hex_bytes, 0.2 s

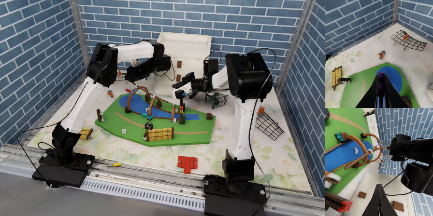R 59 544 859, -84 32 44, -23 -94 24, 0. L -162 544 934, -68 59 44, 64 18 75, 12. Camera 704, 0 62 79, 100 0 0

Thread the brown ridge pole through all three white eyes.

800800800800800800FFF7CE7FA7D67EA7F57EDFFF
